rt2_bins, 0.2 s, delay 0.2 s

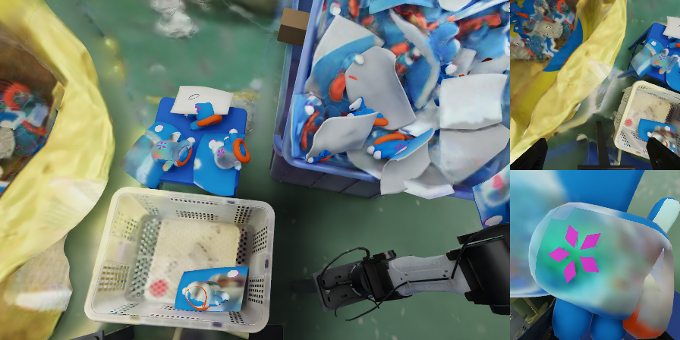R 22 -648 756, 13 -25 -96, -79 -61 5, 73. L 274 380 877, 44 0 -90, 3 -100 1, 95. Camera 53 -8 1300, 34 -19 -92, -24 -96 11

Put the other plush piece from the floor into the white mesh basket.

0 145 140 142 124 132 148 165 128 128 128 128 128 128 0
